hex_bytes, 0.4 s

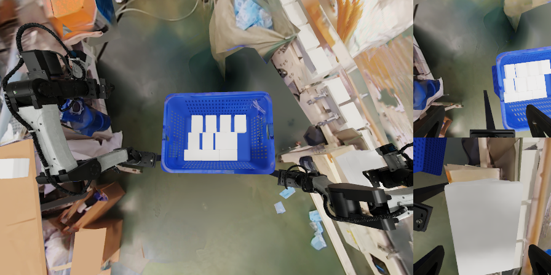R 635 706 -49, 12 98 17, 94 -16 30, 94. L -447 580 272, 7 89 46, 99 -2 -13, 94. Camera 1757, -6 99 12, 100 6 0

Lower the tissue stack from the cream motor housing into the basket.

7F880F7FB8068037FD000800800800800800800000
